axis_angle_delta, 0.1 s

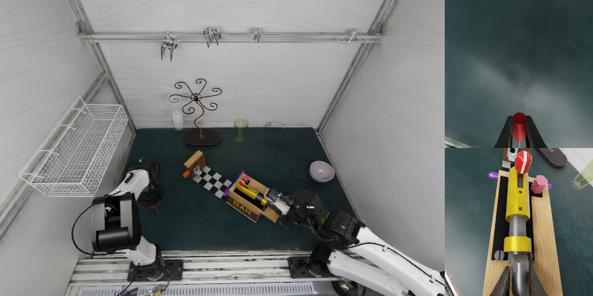R 178 -143 179, 59 45 -67, 76 -59 27, 19. L 247 350 49, -3 8 -100, 52 -85 -9, 13. Camera -135 66 887, 64 -2 -76, -2 -100 1

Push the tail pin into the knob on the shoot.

right position: 0.0 0.0 0.0; rotation: 0.30 -0.72 0.63 0.2; gripper: 1.4
left position: 0.3 -3.3 2.2; rotation: -0.55 -0.24 0.80 5.6; gripper: 0.0
